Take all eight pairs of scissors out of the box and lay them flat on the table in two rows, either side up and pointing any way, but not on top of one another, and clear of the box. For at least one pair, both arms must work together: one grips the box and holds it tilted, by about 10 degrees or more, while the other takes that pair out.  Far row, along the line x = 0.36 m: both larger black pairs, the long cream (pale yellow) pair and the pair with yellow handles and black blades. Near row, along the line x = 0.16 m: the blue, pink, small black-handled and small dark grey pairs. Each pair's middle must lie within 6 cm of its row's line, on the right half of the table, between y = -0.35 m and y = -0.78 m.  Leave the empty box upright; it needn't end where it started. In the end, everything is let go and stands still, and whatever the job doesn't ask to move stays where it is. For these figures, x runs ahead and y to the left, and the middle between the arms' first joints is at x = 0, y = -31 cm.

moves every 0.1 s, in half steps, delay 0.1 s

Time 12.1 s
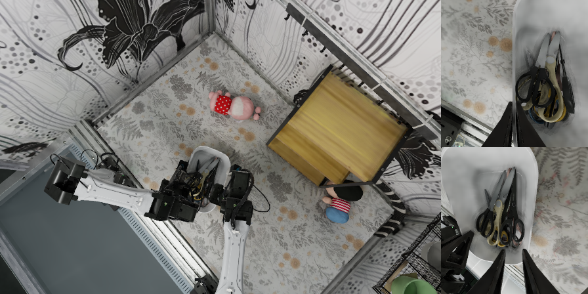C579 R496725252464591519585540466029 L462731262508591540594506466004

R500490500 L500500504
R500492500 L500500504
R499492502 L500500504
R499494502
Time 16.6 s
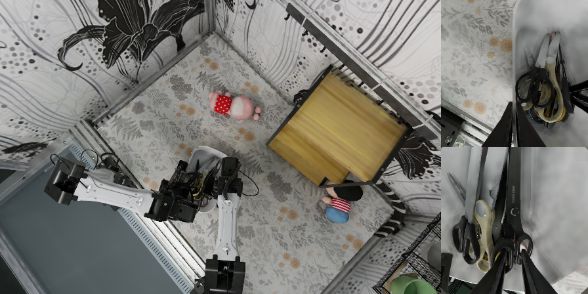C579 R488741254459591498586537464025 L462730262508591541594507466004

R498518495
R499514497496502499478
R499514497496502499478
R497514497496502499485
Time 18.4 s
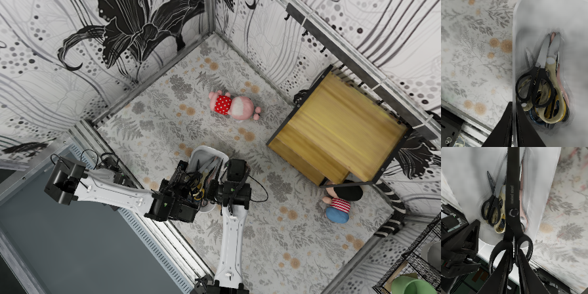C579 R491719250460592499586538465016 L462730262508591542594507466004

R503480493500500500490
R500494500497502501490
R501494503
R501494503
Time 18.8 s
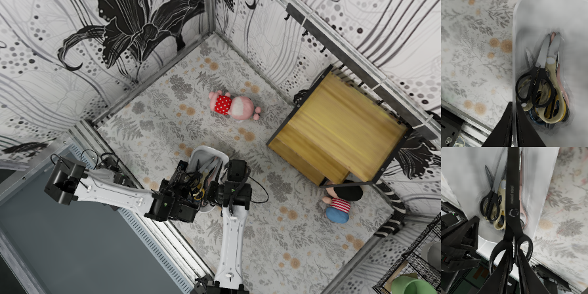C579 R491719248459591497586537465016 L462730262508591542594507466004

R501494503
R501494503
R501494503
R501494503
R501494503
R502496501
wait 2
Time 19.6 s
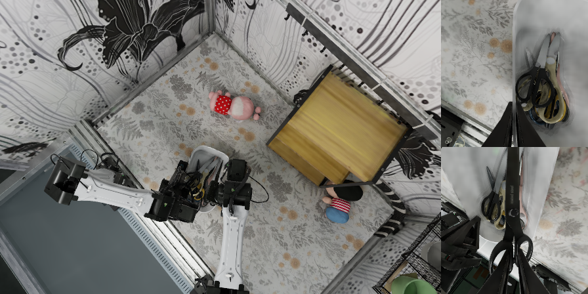C579 R491718249459591497586537465016 L462730262508591542594507466004

hold
R515492482500502496490
R531484465497504492490 L500500500
R558484443494508483490
R583480425492510476490
R609482407493512467490
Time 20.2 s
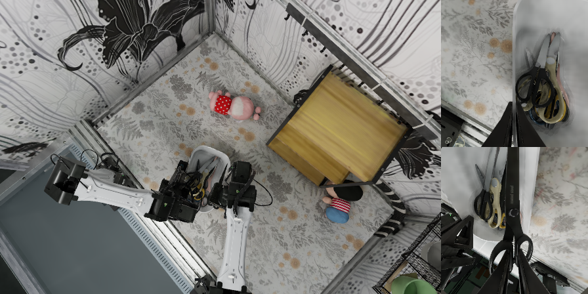C579 R496719245462592495585533460016 L462730262508591542594507466004

R624486396492512460490
R637504396491512456490
R644516404493510452490
R646524406493510450490
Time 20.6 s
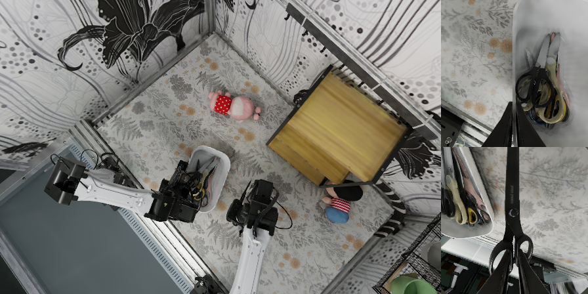C579 R515718230476597493585517450016 L462730262508591542594507466004

R647528407492510450490
R646526406492508450490
R648524405490508449490
R649524403489508446490
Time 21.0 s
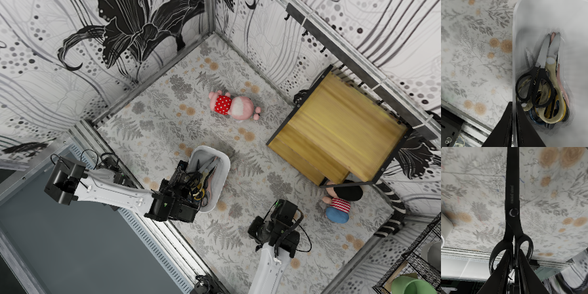C579 R536724215492599487581498441016 L462730262508591542594507466004

R649522403487508446490
R651520404487508446490
R653516405485508445490
R645540408481508450490 L498506499497500490497
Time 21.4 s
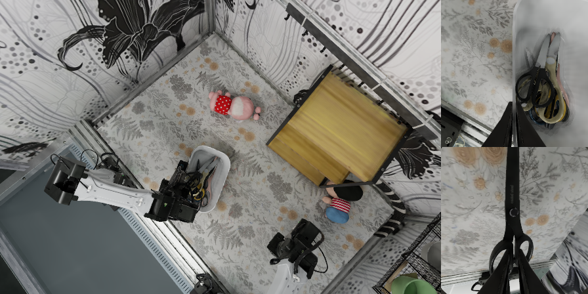C579 R556730199510597479573479435016 L462730262508591542594507466004

R633564410474508456490 L496510500494500483497
R598580435478502468490 L493518502492500477497
R570588458485498477490 L492520503490500475497
R541570482494494483490 L493522502490500475497
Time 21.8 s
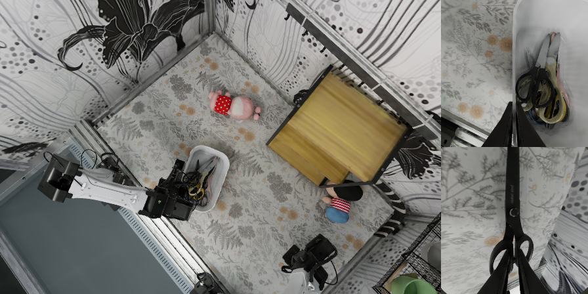C579 R572741185521593469564463433016 L461733263515591539594499466004

R531554497498494484490 L494524500490500475497
R524540505499496485490 L496520500492500476497
R516538502499498487490 L497518501492500477497
R508528497497498492490 L502510501495500485497
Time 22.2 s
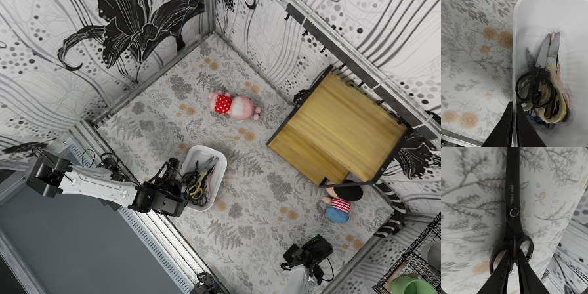C579 R576749185526592470564460434016 L458738263527590534593485467004

R500526494495498496490 L504500500499500491497
R500514496498498495514 L504498500501502498531
R503500499498498493512 L502500501504500501531
R503502497500500494510 L502500501502500501523
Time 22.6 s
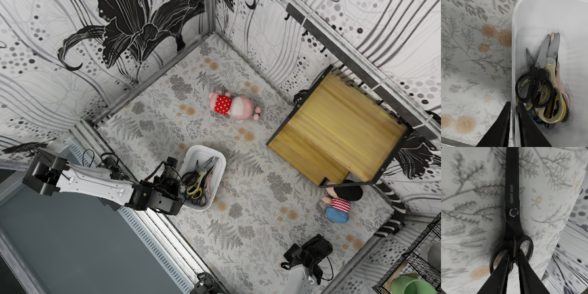C579 R578749185529590468562457435021 L458739264530589533593481467022

R497506501
R497506501
R497506503
R497506503
R497506503
R497506501
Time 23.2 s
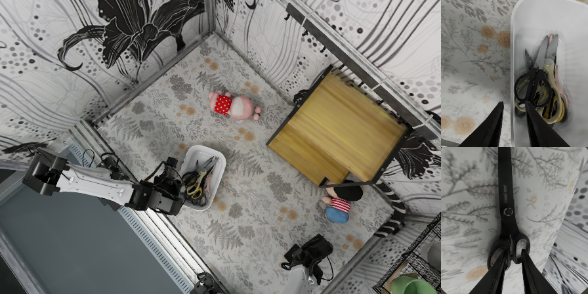C579 R578749184530590468562456435027 L458739264530589534593481467034

R497506501
R497506501
R497506501
R497506501
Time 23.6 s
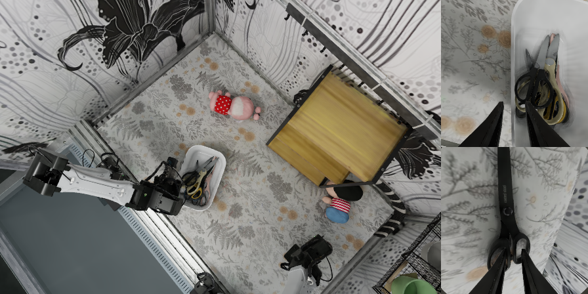C579 R578749184531590468561456435027 L458739264530589534593481467034

R497506501
R497506501
R500474506503500497500 L500478496
R500442511504500495500 L498458493499500497500
R498420512504500495500 L495440492
R498400510503502493500 L488432493
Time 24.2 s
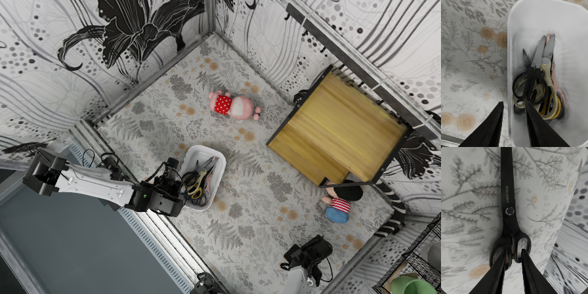C579 R577747185530590470562457434027 L459735263530589533592481466034

R501380503500502494500 L480426507
R500372489 L476422523
R469384507499500502500 L462424549501502503500
R439400526500498504500 L449426570500506500500
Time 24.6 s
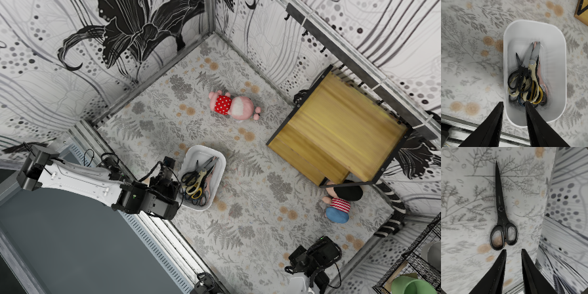C579 R579732187533590473560457433027 L459723262534588532592477467034

R388440547500494511500 L425456593497518497509
R357470559499494515500 L414480600494530493509
R352474572505496510500 L399506600493540497511
R358468578508500507500 L400518588490550498507
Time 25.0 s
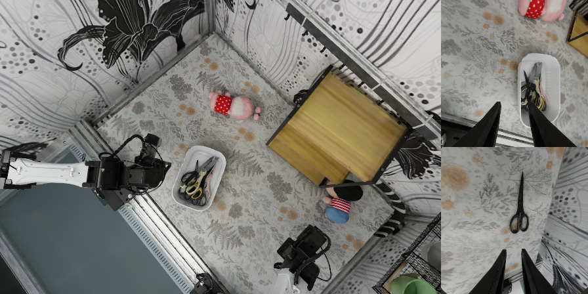C579 R564724198532592478567461437027 L447713281539586533591470470043

R363482578503502508500 L420510579487562495510
R365498577498504510500 L440508573482572491507
R369496578498506510500 L460498560486578482508
R369496578499506508500 L473482560490574470500
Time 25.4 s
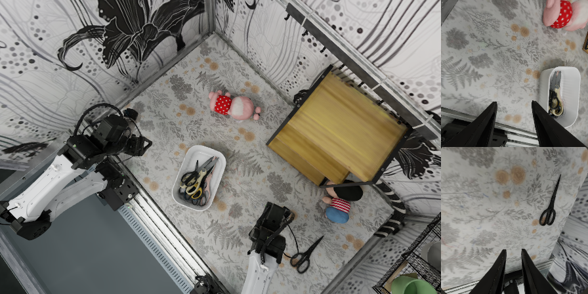C579 R540724214528594483573467440027 L429716299537590523591471469055

R369486578502506505500 L490470548501566464500
R369480578505504504500 L504468529509556465500
R371484579505504504500 L521472502513544471500
R372490577503504503500 L523474496513528477500
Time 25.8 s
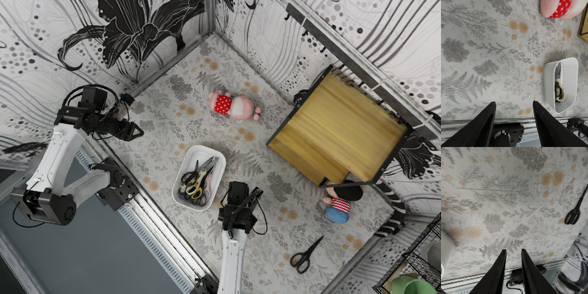C579 R518724230524596488577473443027 L423716308547588506580461454058

R374496576501504503500 L522478493511518483500
R374500576501502503500 L520480497512510485500
R377504575501502503494 L517480500510508485500
R378508573501500503494 L517482500508504486500
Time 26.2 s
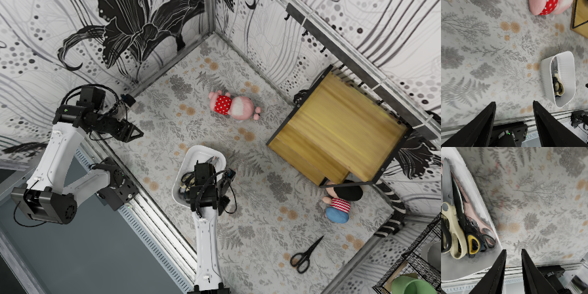C579 R495725246521598493580479444026 L423715308550587505575461446058

R392508563502500501495 L517486500506504485500
R406508554500500500500 L517486500505504487500
R436504531 L515486499505504487500
R460502519495504496500 L517486500505504487500
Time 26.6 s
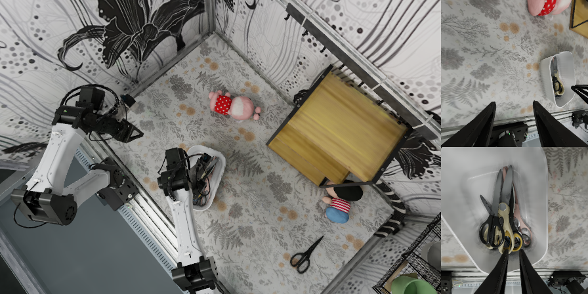C579 R476727260517599499583485446020 L423714307550587506574461446058

R486500497492504493500 L515486499505504487500
R501498485492504493500 L515486499505502487500
R512486485496502494500 L515486499505502487500
R514478491500502494500 L515486499505502487500
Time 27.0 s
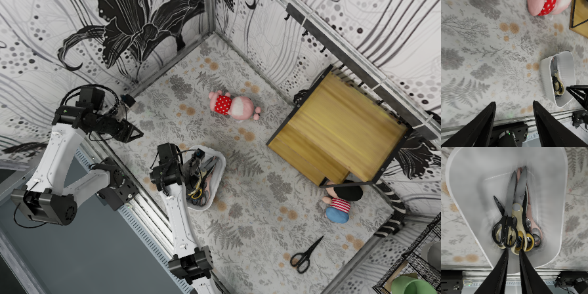C579 R471728263517599499582486445020 L423714307550587506574461445058

R514478492500500494500 L515486499503502486500
R512478492500500494500 L515488499503502486500
R512478492500500494500 L515490501502502488500
R512478492500500494500 L513490501504504489500
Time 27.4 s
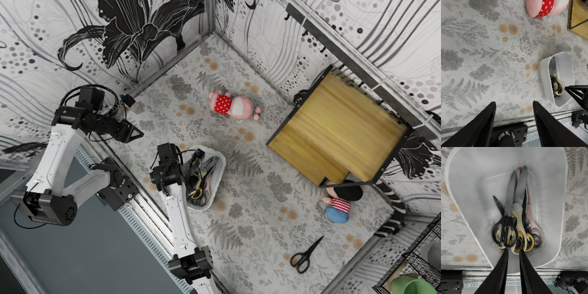C579 R471728263517599499582486445020 L424714307551586506574460445058

R512478492500500494500 L513492501504504491500
R512478492500500494500 L513492501504502491500
R512478492500500494500 L513492501504502491500
R510480495 L510492502504502491500
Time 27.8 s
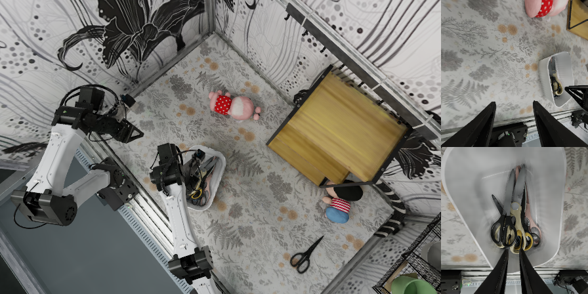C579 R472728262517598498582484445020 L424714307551586506573460445058

R508480501 L510492502504502491500
R506482502 L510492502504502491500
R505482504505500498500 L513492501504502491500
R505484504 L513492501504502491500
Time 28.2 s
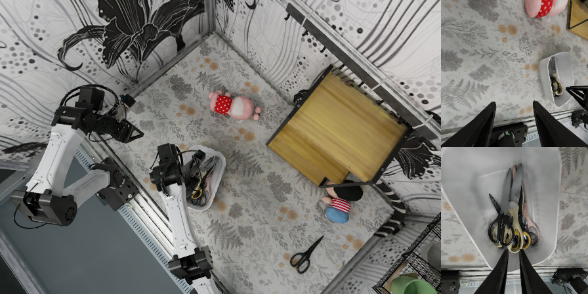C579 R472727261518598497582483445020 L424714307551586506573460445058

R505484504 L510492502504502491500
R503484503 L510492502502502490500
R503484503 L510492502502502490500
R503484503 L513492501502502490500
R505484504 L511492500502502490500
R505484504 L510492502502502490500
R505484504 L510492502502502490500
R503484503 L510492502504502491500
R505484504 L510494502501502492500
R503484503 L510494502501502492500
R503486503 L510494502501502492500
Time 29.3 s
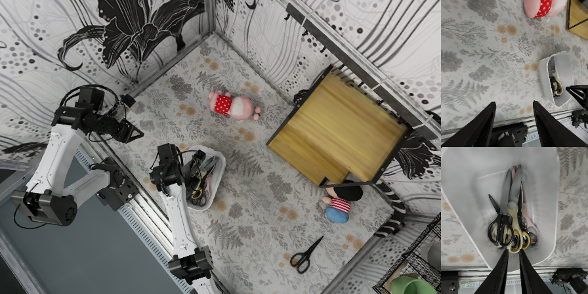C579 R473727261519598497582483445020 L424713307552585506573460444058

R501488503 L510492502502502490500
R501490503 L510492502502502490500
R501490503 L508494501503500493500
R501490503 L508494501502500494500
